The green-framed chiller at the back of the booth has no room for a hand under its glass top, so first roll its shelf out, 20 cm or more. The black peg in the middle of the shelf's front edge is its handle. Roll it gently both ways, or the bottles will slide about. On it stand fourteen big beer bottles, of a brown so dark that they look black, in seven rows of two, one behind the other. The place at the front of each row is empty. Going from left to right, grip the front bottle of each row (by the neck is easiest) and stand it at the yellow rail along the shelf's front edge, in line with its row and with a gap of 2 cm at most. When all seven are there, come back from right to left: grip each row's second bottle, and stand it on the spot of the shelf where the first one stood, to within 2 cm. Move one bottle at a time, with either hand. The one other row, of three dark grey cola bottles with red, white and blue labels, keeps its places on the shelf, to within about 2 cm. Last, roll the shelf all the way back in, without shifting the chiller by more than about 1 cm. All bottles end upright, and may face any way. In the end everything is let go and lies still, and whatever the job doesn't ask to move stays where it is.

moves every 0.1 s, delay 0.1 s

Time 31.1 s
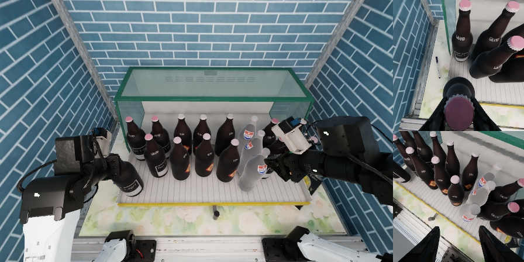C550 R557603314462571559584499555059 L432620320495572569600499508035

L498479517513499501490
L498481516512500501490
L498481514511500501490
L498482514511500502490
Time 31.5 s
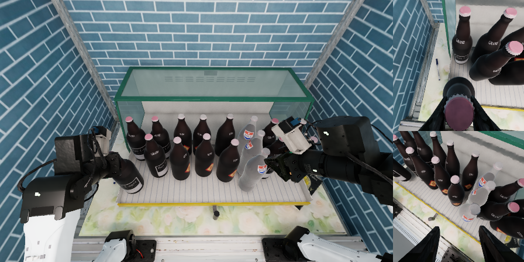C550 R557603314462571559584499555059 L432619321495571570600499508035

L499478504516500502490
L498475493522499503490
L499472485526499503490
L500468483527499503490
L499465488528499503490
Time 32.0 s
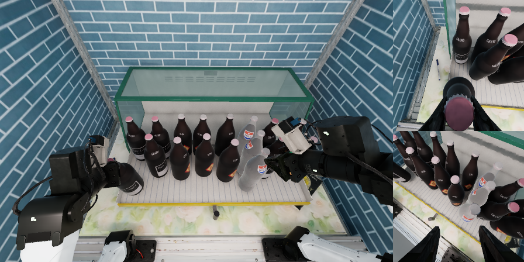C550 R557603314462571559584499555059 L432619313494563578600499508035

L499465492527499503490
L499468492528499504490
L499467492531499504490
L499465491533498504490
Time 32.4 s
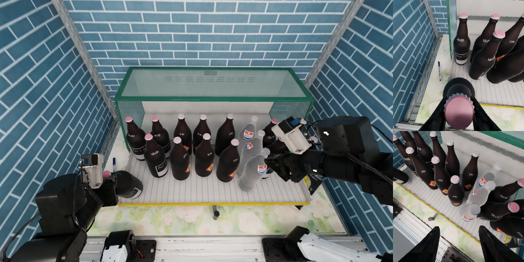C550 R557603314462571559584499555059 L433621303493553585600500508035

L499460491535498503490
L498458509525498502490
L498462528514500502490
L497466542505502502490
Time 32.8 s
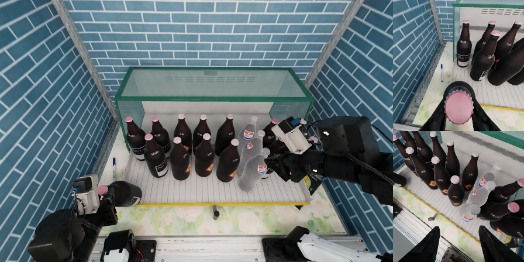C550 R557603314462571559584499555059 L432622297488543590599498514034

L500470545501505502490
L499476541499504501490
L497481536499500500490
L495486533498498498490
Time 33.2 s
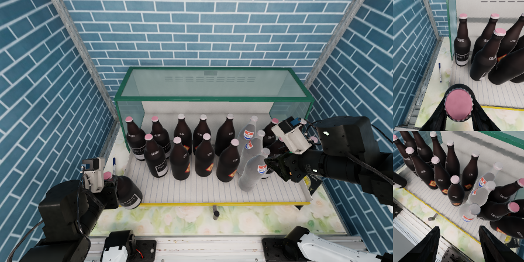C550 R557603314462571559584499555059 L432622307492554584600500509034

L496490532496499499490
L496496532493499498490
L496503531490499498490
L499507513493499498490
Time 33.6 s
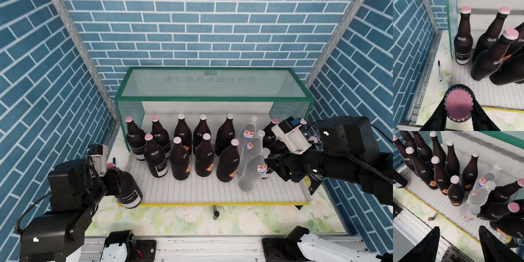C550 R557603314462571559584499555059 L432623313493562578600501509034

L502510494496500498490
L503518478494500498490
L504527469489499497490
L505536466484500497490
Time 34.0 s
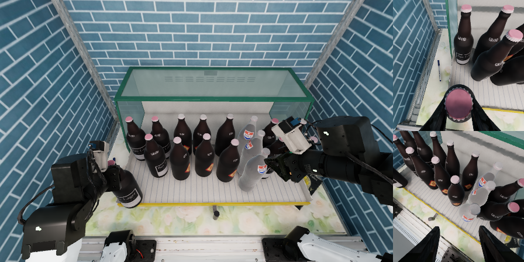C550 R557603314462571559584499555059 L432622313493562578600500509034

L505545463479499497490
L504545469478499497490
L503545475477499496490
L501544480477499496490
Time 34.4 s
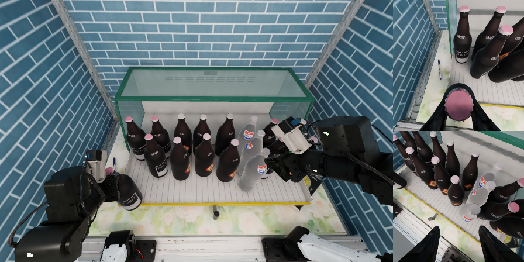C550 R557603314462571559584499555059 L432622308493559580600500509034

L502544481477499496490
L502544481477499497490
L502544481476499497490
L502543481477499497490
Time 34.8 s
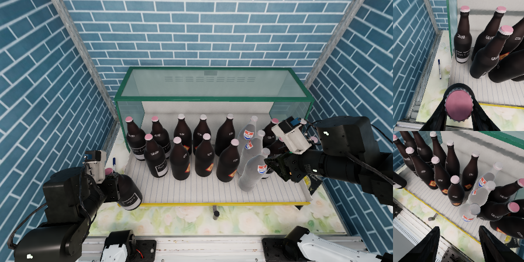C550 R557603314462571559584499555059 L432622308493559580600500509033

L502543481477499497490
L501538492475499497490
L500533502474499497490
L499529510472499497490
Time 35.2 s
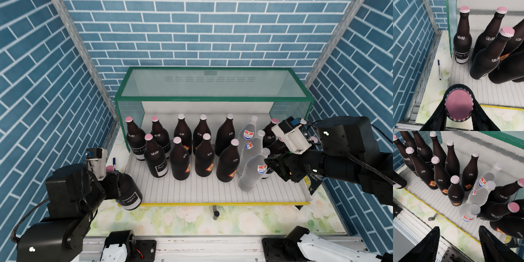C550 R557603314462571559584499555059 L432622312493562578600500509034

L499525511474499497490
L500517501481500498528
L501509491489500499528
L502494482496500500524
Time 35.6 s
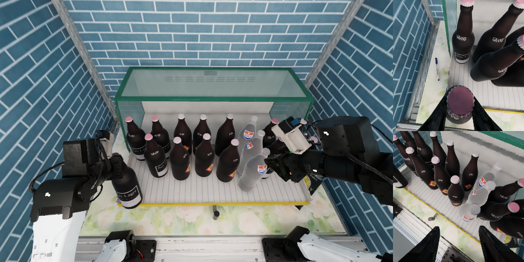C550 R557603314462571559584499555059 L432625323494572569600499510059

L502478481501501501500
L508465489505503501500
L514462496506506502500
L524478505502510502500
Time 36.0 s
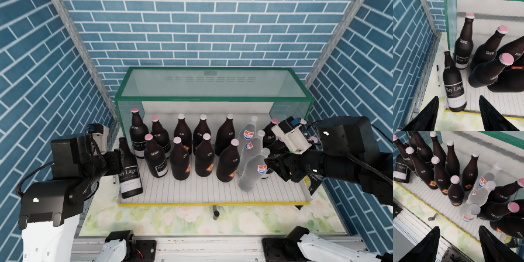C550 R557603314462571559584499555059 L434610324496559580600497507060

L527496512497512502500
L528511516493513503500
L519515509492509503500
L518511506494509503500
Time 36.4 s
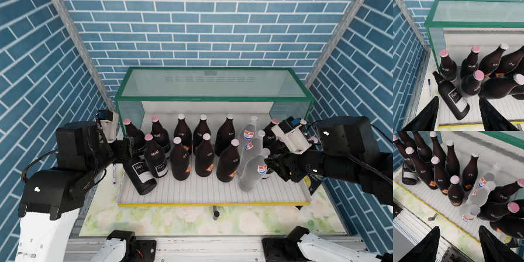C550 R557603314462571559584499555059 L442606331506555583600496495060

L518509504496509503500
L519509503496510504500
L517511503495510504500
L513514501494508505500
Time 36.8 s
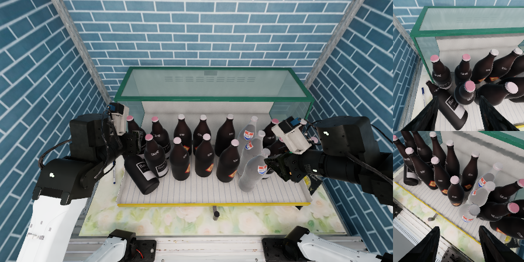C550 R557603314462571559584499555059 L449604338513551585599496487060

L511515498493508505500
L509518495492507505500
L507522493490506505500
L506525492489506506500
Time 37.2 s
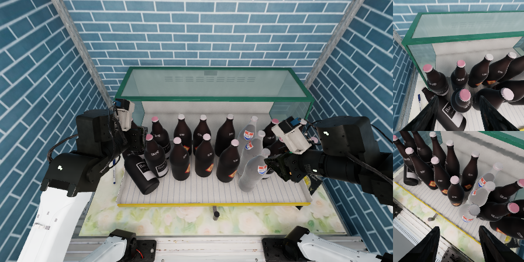C550 R557603314462571559584499555059 L452603341516548586599496484060

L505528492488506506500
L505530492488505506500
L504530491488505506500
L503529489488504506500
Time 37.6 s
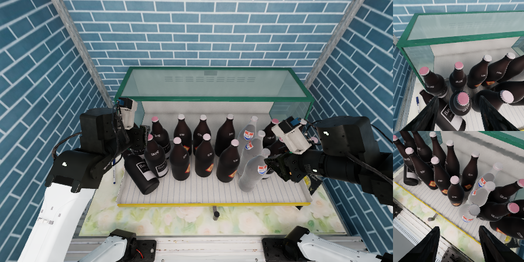C550 R557603314462571559584499555059 L453604343518549585598497481060

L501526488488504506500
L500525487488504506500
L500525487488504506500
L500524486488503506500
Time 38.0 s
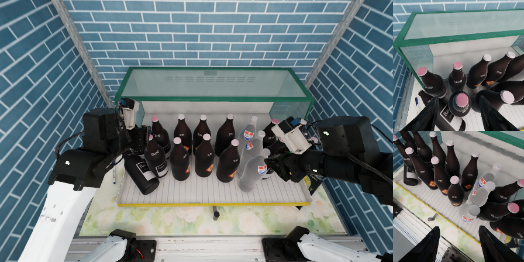C550 R557603314462571559584499555059 L454604343519549585598497480060

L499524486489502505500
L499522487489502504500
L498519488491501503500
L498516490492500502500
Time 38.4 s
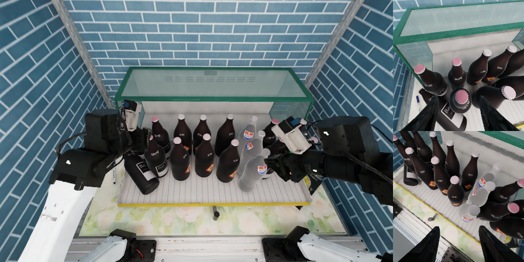C550 R557603314462571559584499555059 L454607342519553582598500478060

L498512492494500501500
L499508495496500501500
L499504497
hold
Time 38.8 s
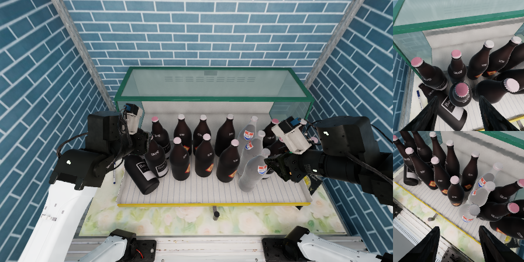C550 R557603314462571559584499555059 L454610340518558580597500478060

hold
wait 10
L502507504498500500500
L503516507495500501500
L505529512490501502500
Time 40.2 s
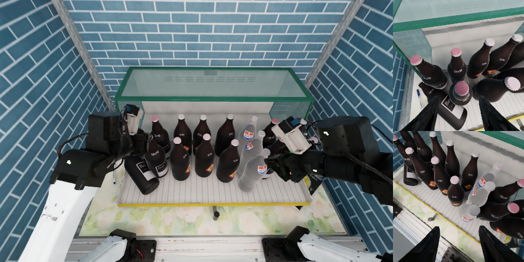C550 R557603314462571559584499555059 L454612340518559578597500478060

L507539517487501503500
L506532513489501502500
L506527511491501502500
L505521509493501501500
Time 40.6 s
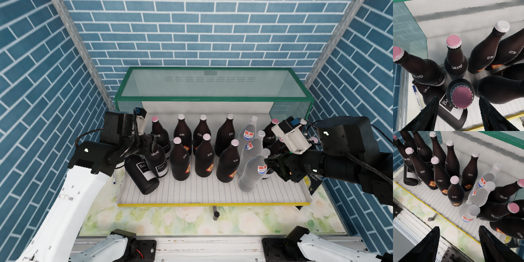C550 R557603314462571559584499555059 L455622344517569570597500477060

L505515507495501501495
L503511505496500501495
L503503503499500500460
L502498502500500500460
